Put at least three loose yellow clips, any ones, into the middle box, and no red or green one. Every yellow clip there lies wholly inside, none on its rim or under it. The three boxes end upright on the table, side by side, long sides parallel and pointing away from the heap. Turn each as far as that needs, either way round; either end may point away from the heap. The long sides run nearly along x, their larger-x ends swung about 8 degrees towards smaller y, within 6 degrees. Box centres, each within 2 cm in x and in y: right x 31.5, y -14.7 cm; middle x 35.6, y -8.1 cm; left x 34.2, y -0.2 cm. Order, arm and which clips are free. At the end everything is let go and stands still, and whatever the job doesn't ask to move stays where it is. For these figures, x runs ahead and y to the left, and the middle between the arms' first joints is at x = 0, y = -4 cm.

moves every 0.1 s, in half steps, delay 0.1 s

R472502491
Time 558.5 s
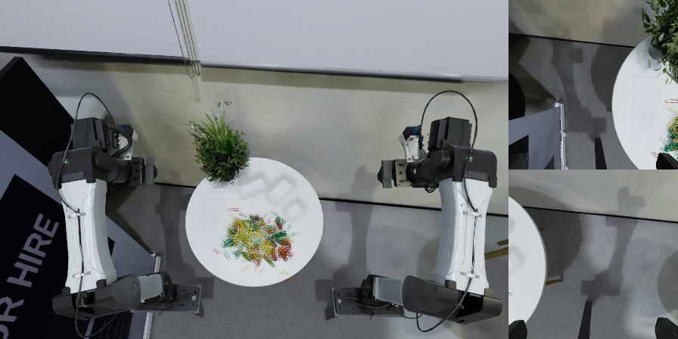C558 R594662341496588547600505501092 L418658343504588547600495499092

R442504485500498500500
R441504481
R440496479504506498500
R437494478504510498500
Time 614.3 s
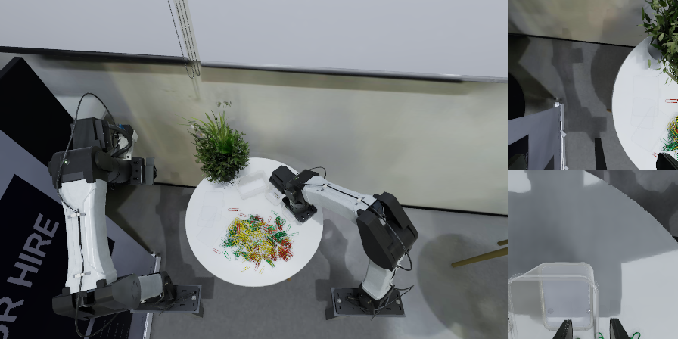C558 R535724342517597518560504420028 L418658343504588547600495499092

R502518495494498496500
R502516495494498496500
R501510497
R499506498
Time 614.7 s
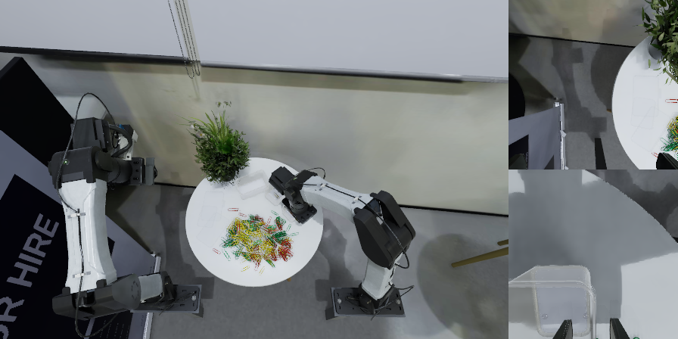C558 R535726341518597516560502420028 L418658343504588547600495499092

hold
hold
hold
hold
R498498501498500501472
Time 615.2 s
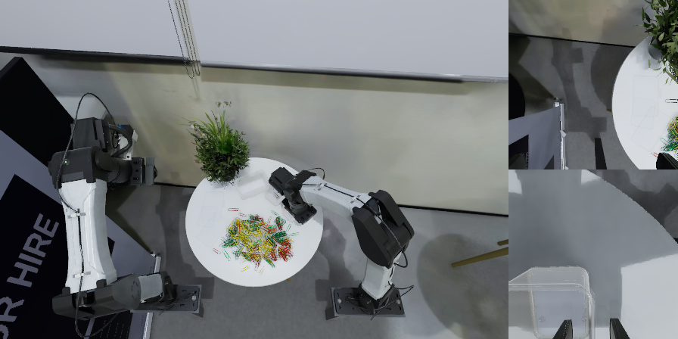C558 R535726341518597516560501420028 L418658343504588547600495499092

R498498501501500502472
R496498502501500502493
hold
hold
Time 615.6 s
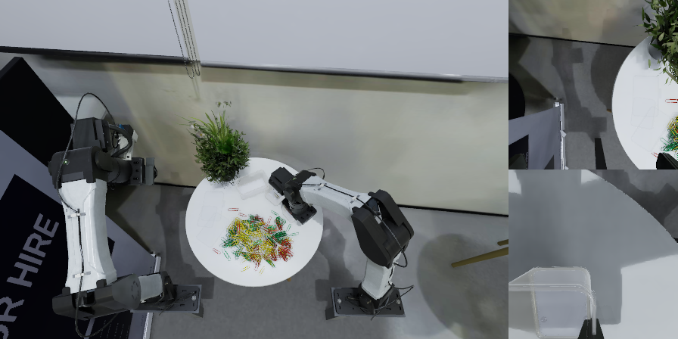C558 R535726341519597515561501420002 L418658343504588547600495499092

hold
R496484506502500504499
R492470512
R493468510
R495468509503500503499
R498476505
R495478509
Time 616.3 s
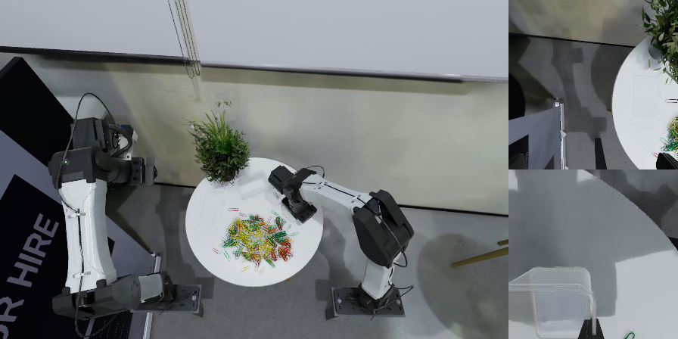C558 R535724340519597514561499421002 L418658343504588547600495499092

R492478512506500504499
R494478511506500504499
R496482511506500504499
R498486505
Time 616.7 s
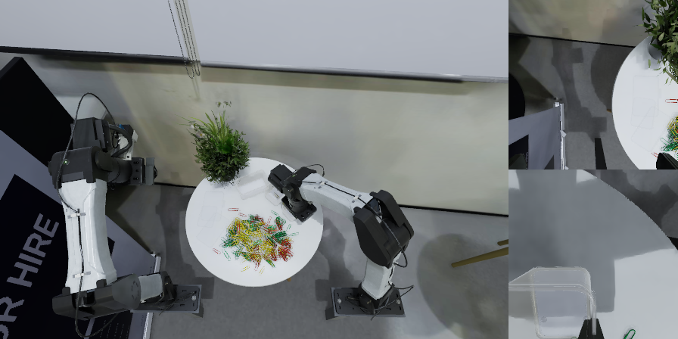C558 R535723341519597514561500421002 L418658343504588547600495499092

R500488504
R500488504
R500492504
R500496504
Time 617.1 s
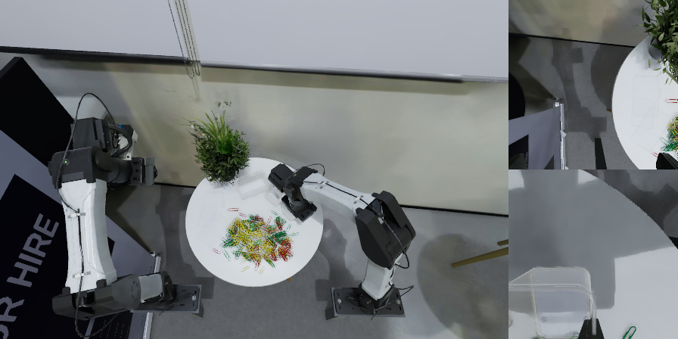C558 R534722342517597516561502421002 L418658343504588547600495499092

hold
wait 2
R511500504500494500499
R519502507499486498499
R520500511499472498499
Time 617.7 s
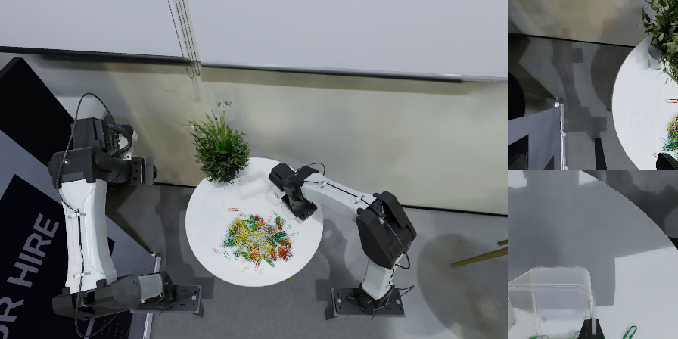C558 R535721343517597516562502422002 L418658343504588547600495499092

R518504511499462498499
R519508507497454497499
R521514503493450494499
R519516502493446494499
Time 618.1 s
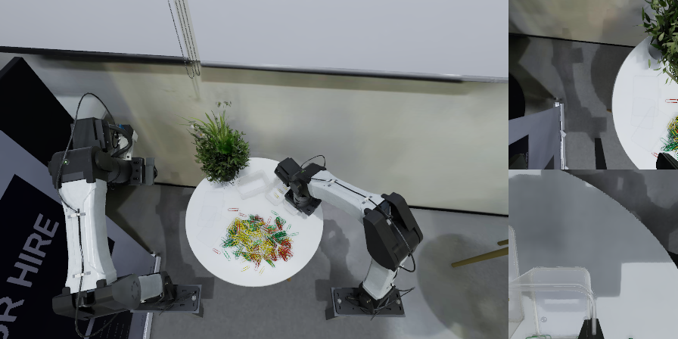C558 R538719347512597521576505435002 L418658343504588547600495499092

R514516502494444496499
R513516499494444496499
R513516499492444497499
R510518498492448497499
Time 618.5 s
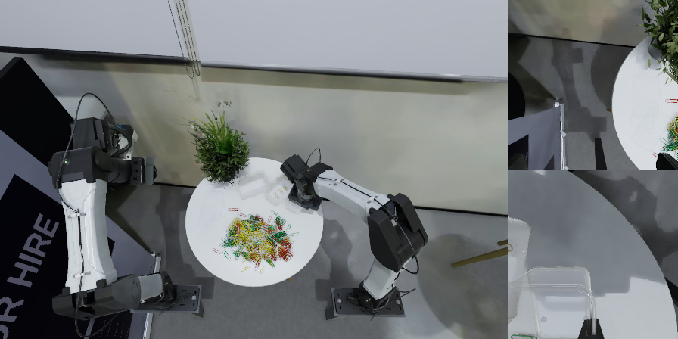C558 R540719350508597525590504457002 L418658343504588547600495499092

R509522496492450497499
R506530493490456498499
R506534489490464498499
R502532486491476500499
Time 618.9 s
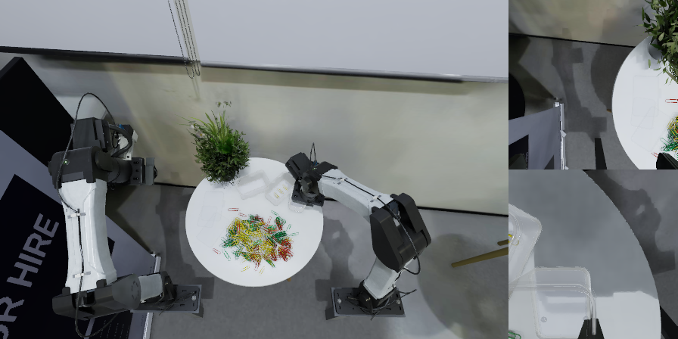C558 R542720352504596526597503477002 L418658343504588547600495499092

R499534483491484500499
R495534485492490502499
R493538485492492502499
R492542484489494501499
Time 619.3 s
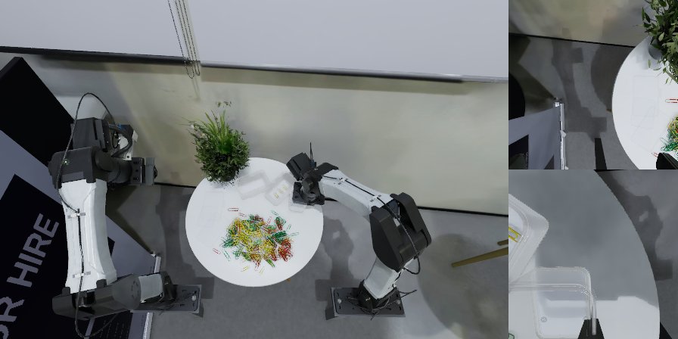C558 R541721353502596527598503483002 L418658343504588547600495499092

R493540481488494499499
R495540480488496499499
R495540480488496499499
R497540479488498499499
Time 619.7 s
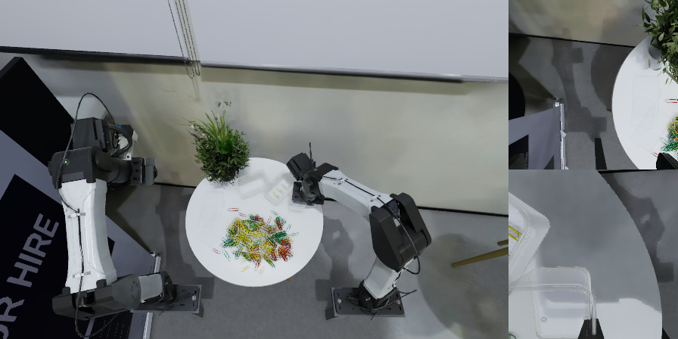C558 R541721353501596528599504484002 L418658343504588547600495499092

R496540478488498499499
R496540478488498499499
R500534480488498499499
R499520487493498499499
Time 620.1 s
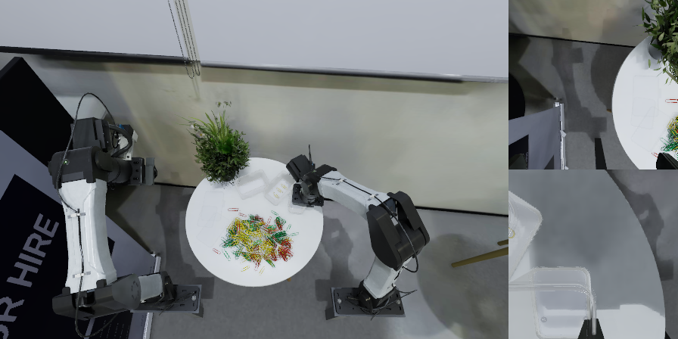C558 R542725351502597524599502484002 L418658343504588547600495499092

R497508495
R497502497
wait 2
R499502498500500500527
R499500498500500500527
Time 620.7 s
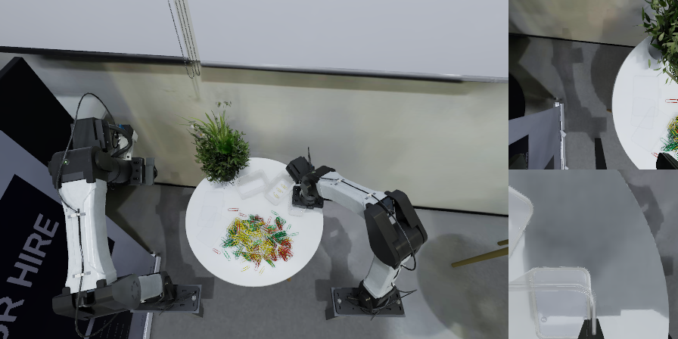C558 R541726351501597523599502484019 L418658343504588547600495499092

R499500498500500500516
hold
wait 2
R495466503503500503500
R488432503506498504500
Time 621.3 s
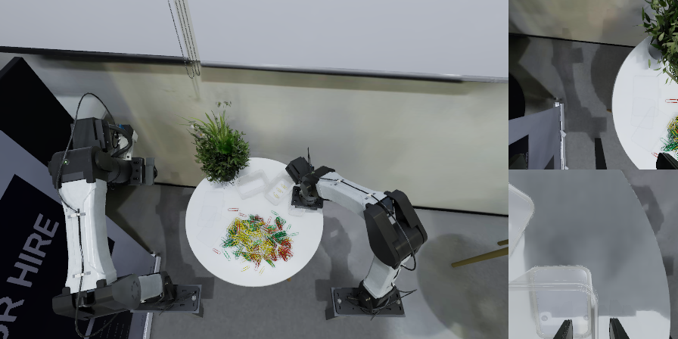C558 R541726350502597522599502484027 L418658343504588547600495499092

R481396502507500506500
R470364512514502511500
R449364519511518515500
R436382518504532514500
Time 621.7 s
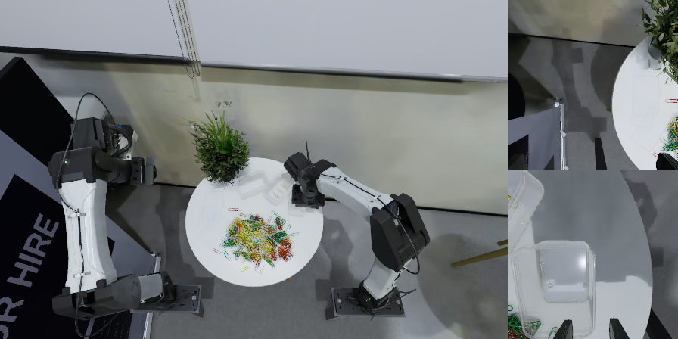C558 R539712347503598519599500485027 L418658343504588547600495499092

R423410520500546515500
R422440518498552514500
R426460516498556514500
R426464516499558516500
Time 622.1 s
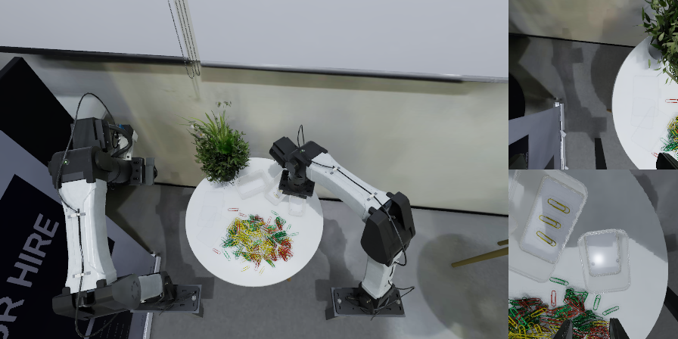C558 R525700350502599516593504463027 L418658343504588547600495499092

R427470518500560515500
R429476517500560515500
R429484517500560515500
R429488517500560513500
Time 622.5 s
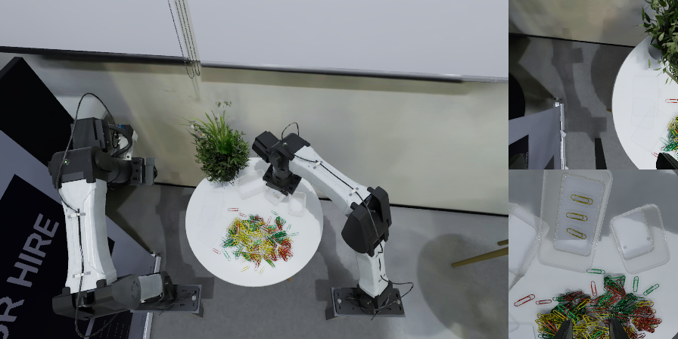C558 R513698352501599514580508440027 L418658343504588547600495499092

R425496519500560513500
R421502521502560514500
R422516522502556514500
R429522524501552513500
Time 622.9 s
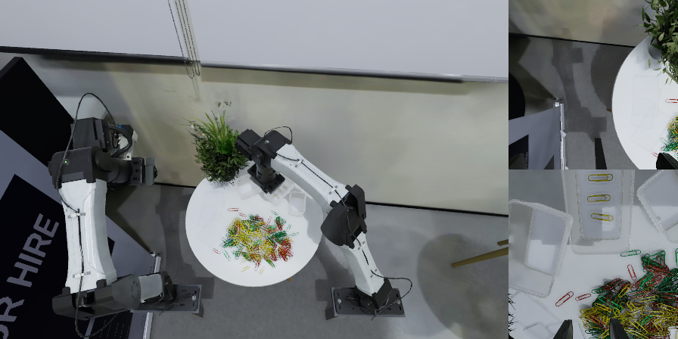C558 R500700355499599515564512424027 L418658343504588547600495499092

R441524520501544511500
R463514515502532508500
R478514514501524506500
R487512515503520505500
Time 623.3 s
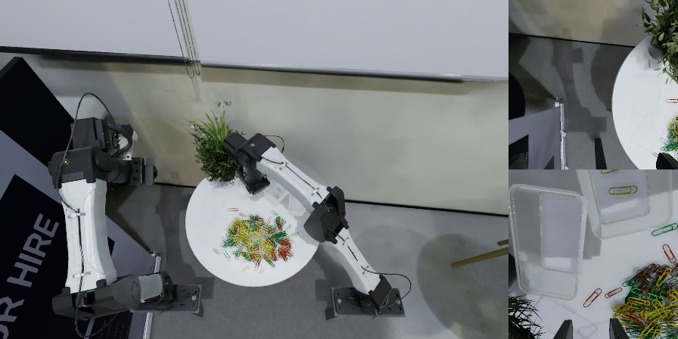C558 R492705357498599514550513414027 L418658343504588547600495499092

R488518517503518505500
R491520513502516504500
R497524508498512501500
R497526508497512499500
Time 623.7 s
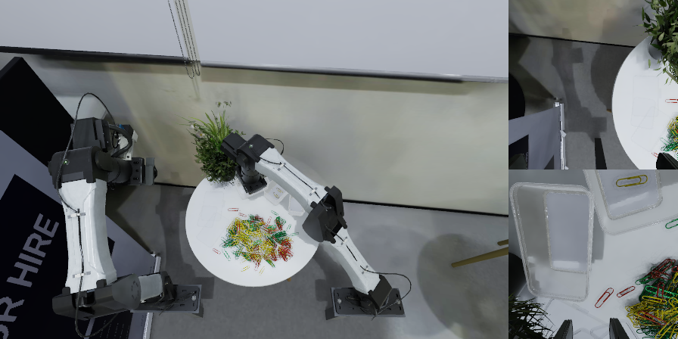C558 R490707359496599516545516412027 L418658343504588547600495499092

R497526508497510499500
R495526509497510499500
R494518511501510502500
R494510511501508502500
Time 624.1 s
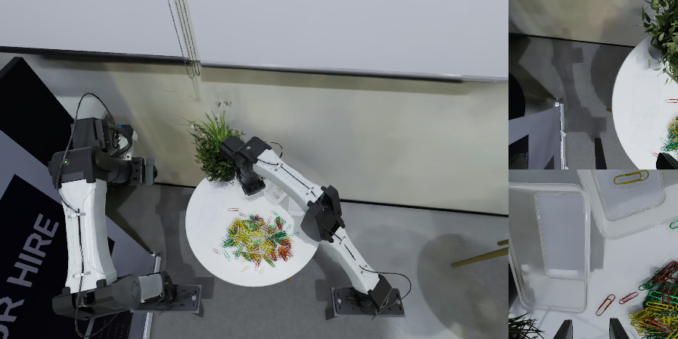C558 R489711360497599515542514411027 L418658343504588547600495499092

R499504507501506502500
R500502504
R502500504
R502500504
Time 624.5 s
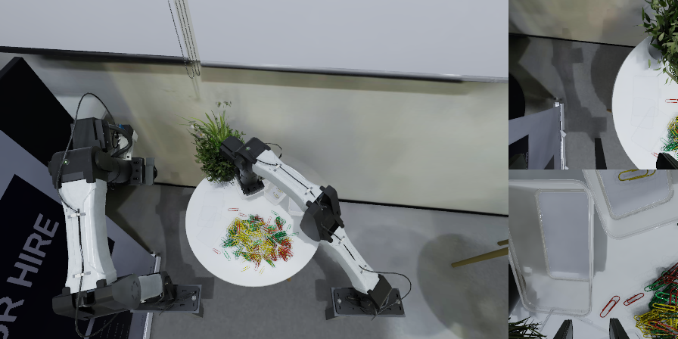C558 R489712360497599515542515410027 L418658343504588547600495499092

R502500504
R502500504
R502500504
R502500504
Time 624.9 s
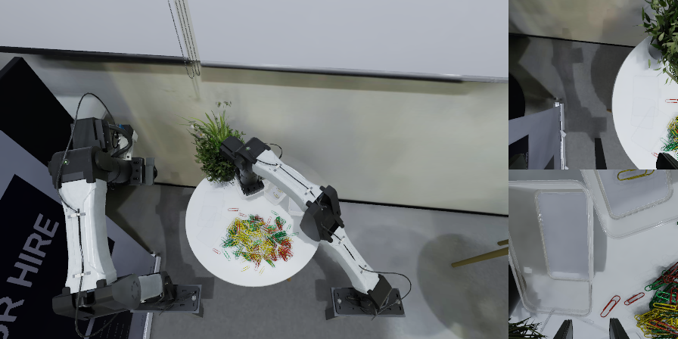C558 R489712360497599515541515410027 L418658343504588547600495499092

R502500504
R502500504
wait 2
R505520506499500498500
R507536510
R511544506496500495500
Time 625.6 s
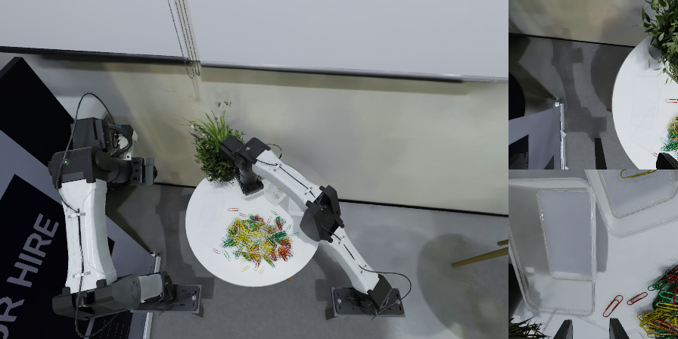C558 R488714361496599516540516410027 L418658343504588547600495499092

R516540501495500494500
R511532506
R513532505
R515528504
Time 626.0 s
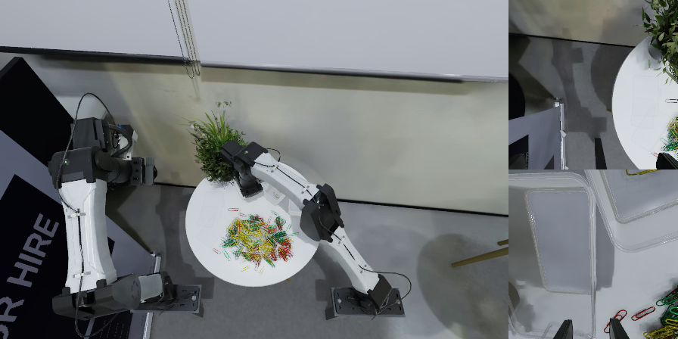C558 R488719361497599515540514410027 L418658343504588547600495499092

R515524504
R509518505
R502514504500496500500
R495514504
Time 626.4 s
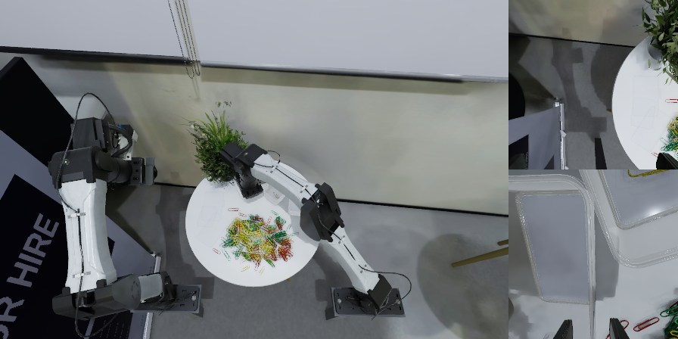C558 R488721362497599515540515409027 L418658343504588547600495499092

R498512501
R501510497
R502504499
hold
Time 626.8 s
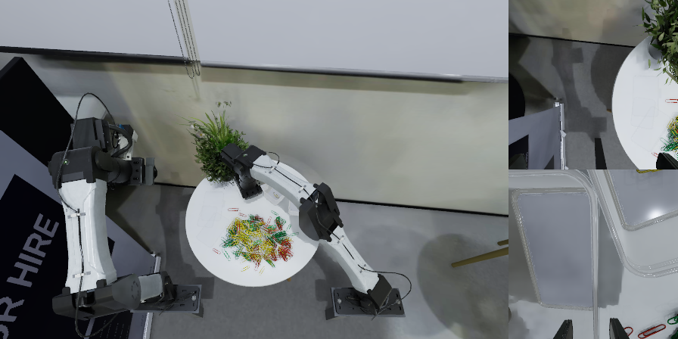C558 R488723362498599514540514409027 L418658343504588547600495499092

hold
hold
R500498500503496501495
R500498500503498501495
R503498497500498500492
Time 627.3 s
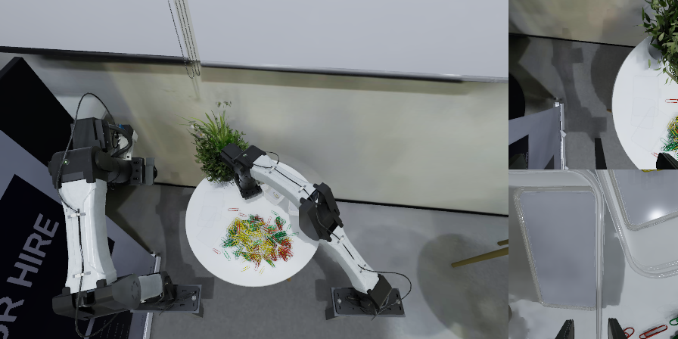C558 R488724362498599515541514410023 L418658343504588547600495499092

R503490497500498500492
R502488499501500502492
R500488500501500502493
R502490499501500502494
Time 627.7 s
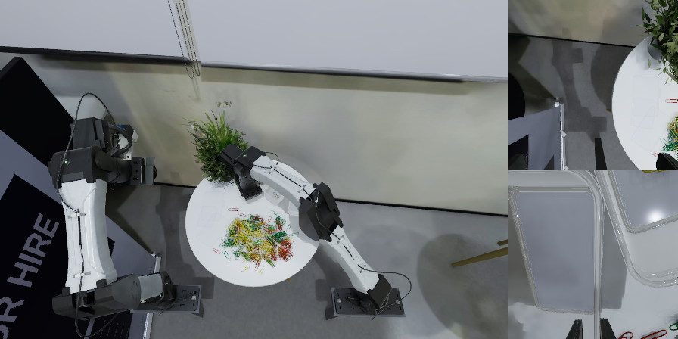C558 R488725362498599514542514410011 L418658343504588547600495499092

R500488500503500501495
R500488500503500501495
R497484503
R499486503
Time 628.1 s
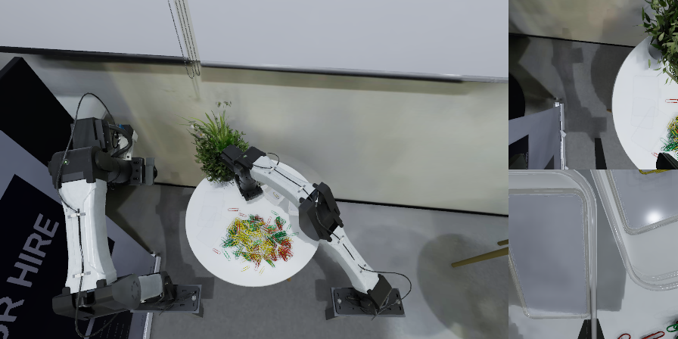C558 R488724362498599514542514410002 L418658343504588547600495499092

R498490501
R498494501
R492494502
R484492503
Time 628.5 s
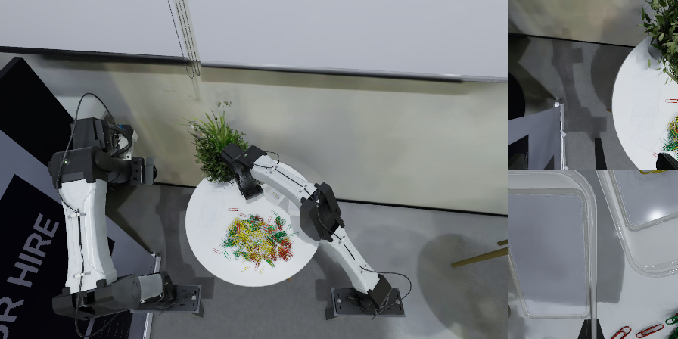C558 R488721362497599515542515410002 L418658343504588547600495499092

R485480507
R489488509
R499518503496502495500
R497534503496502495500
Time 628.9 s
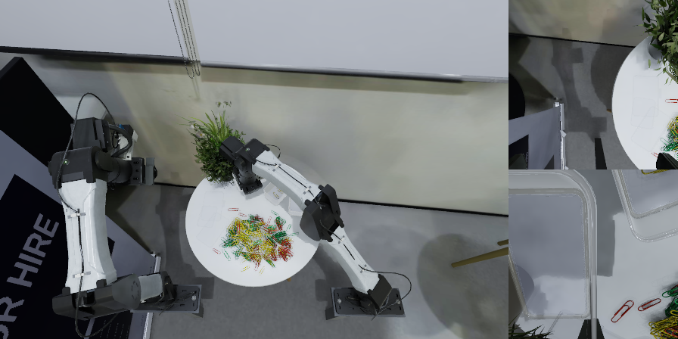C558 R487713363494598518541519411002 L418658343504588547600495499092

R498544501495502494500
R500544500494502492500
R500544500494502492500
R498544501495502494500
R498538501496502495500
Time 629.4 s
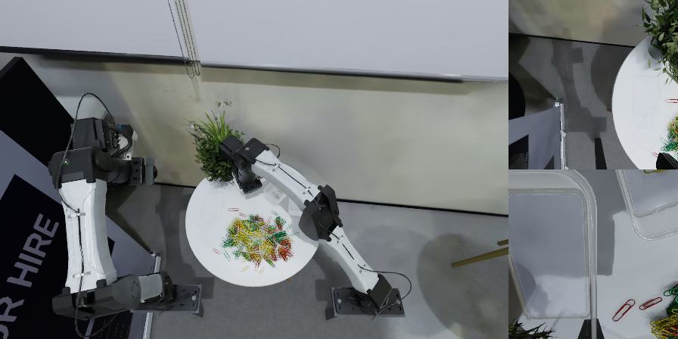C558 R487716363495599516541517410002 L418658343504588547600495499092

R502522499
R500512500
R500506500
hold
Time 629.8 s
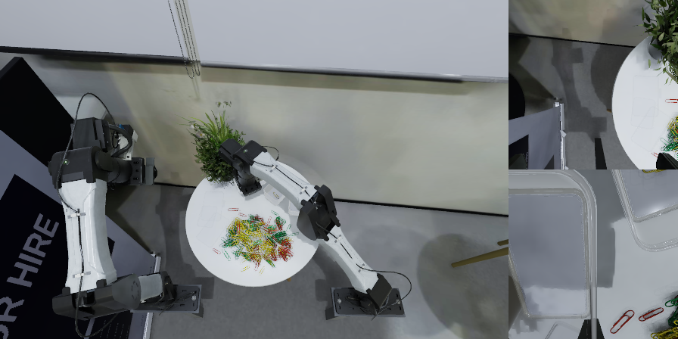C558 R487718363497599515541515410002 L418658343504588547600495499092

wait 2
R505500502499490498500
R510498507497482499500
R517498503495468498500
R518494496494456496500
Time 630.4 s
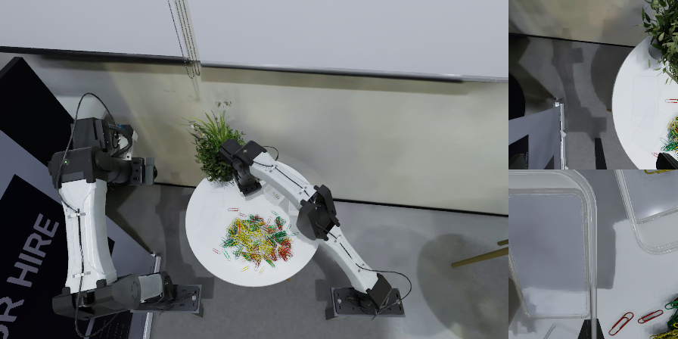C558 R488719363497599514548514413002 L418658343504588547600495499092

R523492494492448497500
R527488492492444497500
R532488488492442497500
R533480485493440499500
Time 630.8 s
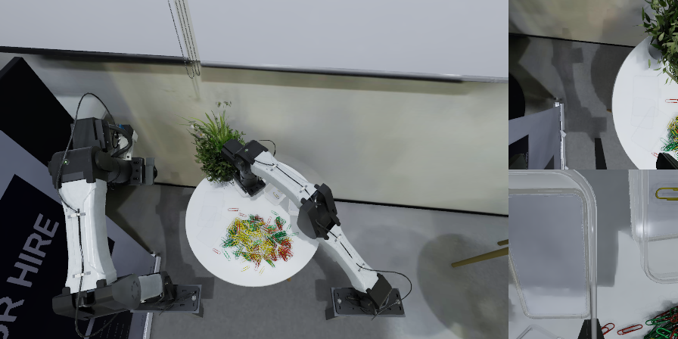C558 R492722361499600509566507425002 L418658343504588547600495499092

R532466483495440503500
R526448486498440505500
R523444487502440508500
R522450486502438508500
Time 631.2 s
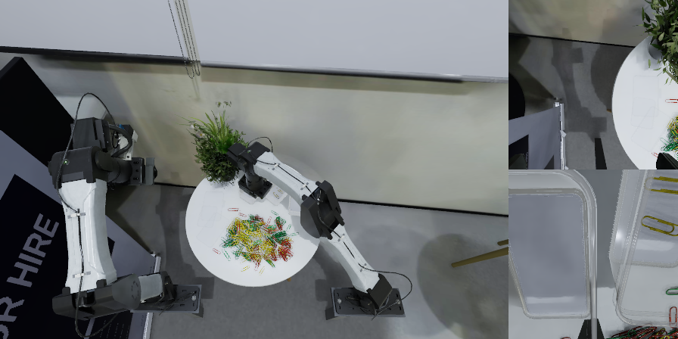C558 R498723357502600503584500446002 L418658343504588547600495499092

R520458482501440506500
R517462479501442506500
R511468482501450506500
R508470483503456507500
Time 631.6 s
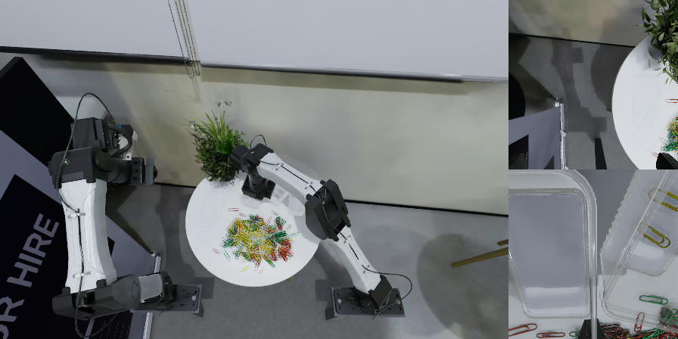C558 R502723353503600500596498472002 L418658343504588547600495499092

R501468488504468509500
R499472494503478507500
R497478499503486507500
R496482500503490507500
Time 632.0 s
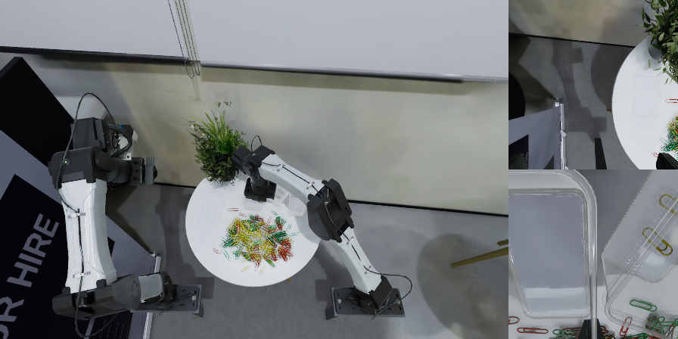C558 R503724353502600501598498480002 L418658343504588547600495499092

R497488497503492507500
R497492495503492505500
R499492494500492504500
R500490491500492504500
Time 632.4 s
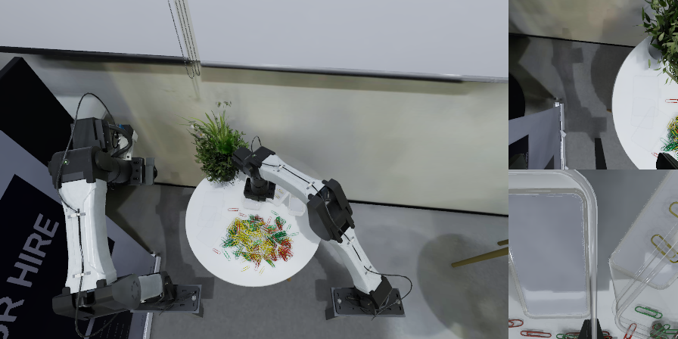C558 R502724354500600503598500481002 L418658343504588547600495499092

R500490491500494504500
R500490491499494503500
R500488491499494503500
R500488491497494503500
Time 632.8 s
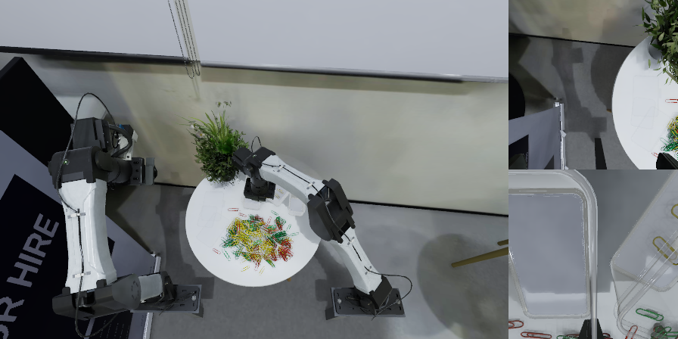C558 R502725354500600503598501482002 L418658343504588547600495499092

R500490491497494503500
R498490492
R497490495
R497490497
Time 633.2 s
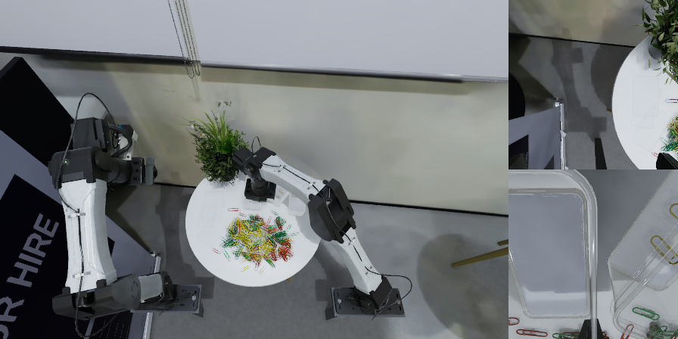C558 R502724353500600503599500485002 L418658343504588547600495499092

R497492499
R498492501
R498492501
R499492503
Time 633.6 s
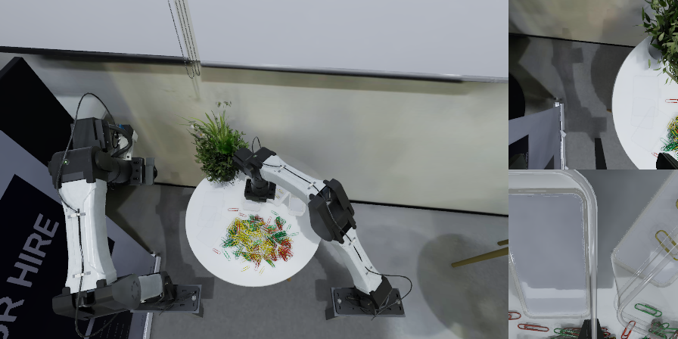C558 R502724352498600501599502485002 L418658343504588547600495499092

R500494504
R498494505
R500494504
R500494504
R500496504
R500496504
R500496504
R500498504
R500498504
R500498504
hold
R500498504
R499498503
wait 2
R501498502502500499525
R500498500502500499525
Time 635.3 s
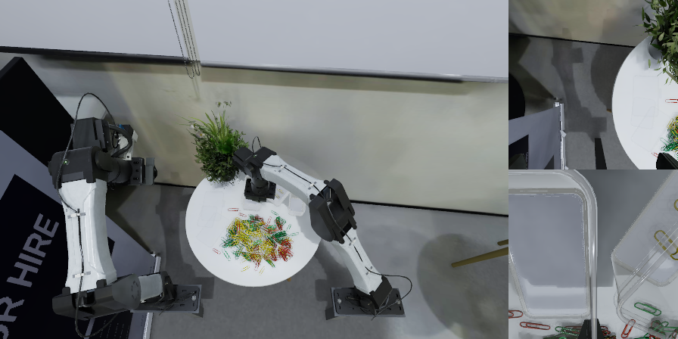C558 R502723353498600502599502485019 L418658343504588547600495499092

R500500500500500500514
hold
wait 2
R496472502501500502500
R494444505502500504500
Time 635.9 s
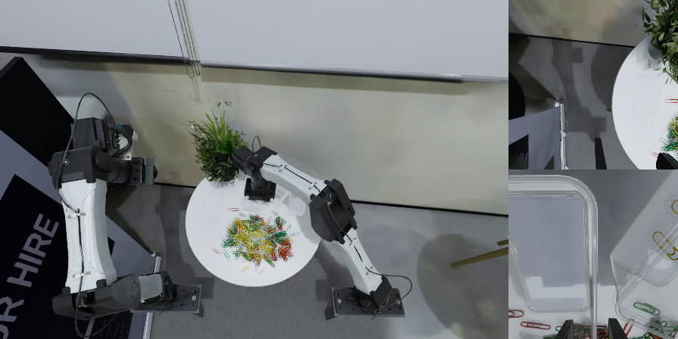C558 R502720353498600503599502485026 L418658343504588547600495499092

R498410505507498506500
R506394504509494505500
R531412495506480499500
R548432495510468498500
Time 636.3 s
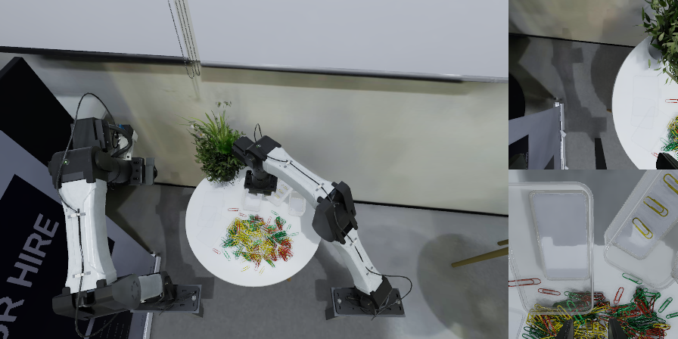C558 R503706352496600505599504487026 L418658343504588547600495499092

R546458494509456496500
R545482497507450492500
R532502503505446491500
R527512505503444492500
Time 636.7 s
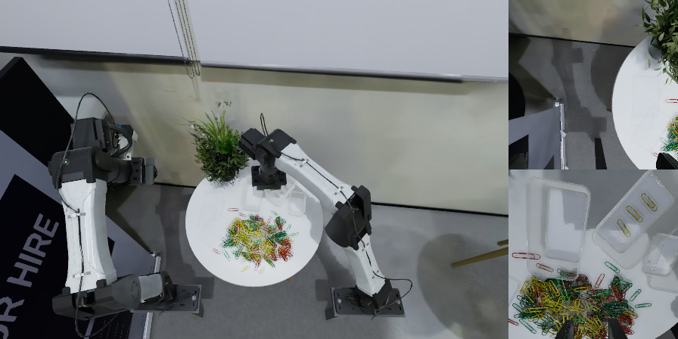C558 R508696351494599511599505510026 L418658343504588547600495499092

R522514505503444492500
R522512505504444494500
R520514506505444496500
R520518506505442497500
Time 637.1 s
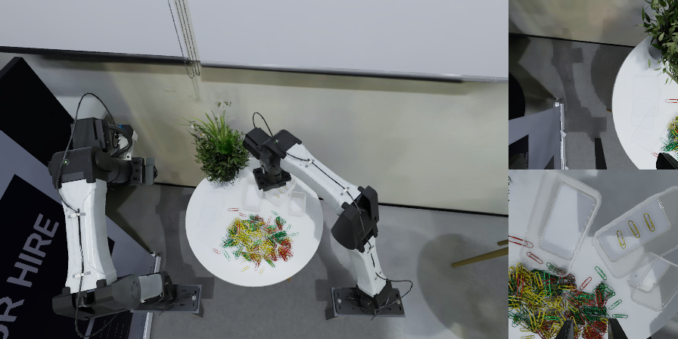C558 R510696353490599514593504536026 L418658343504588547600495499092

R521532508504442498500
R520544506502442499500
R514558502499454498500
R507564497497464497500
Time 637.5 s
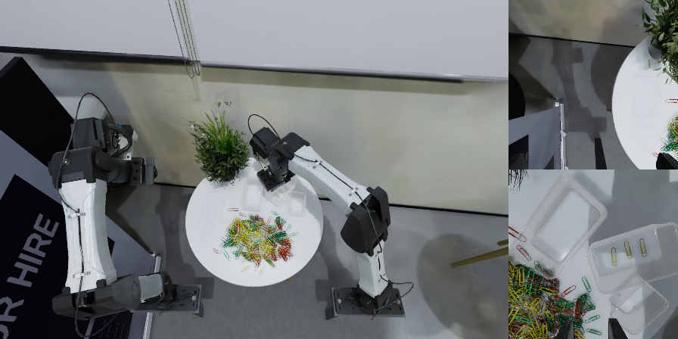C558 R513699357485597518581501558026 L418658343504588547600495499092

R502560495493474499500
R501554493493480499500
R502548495494486501500
R505546491491490500500
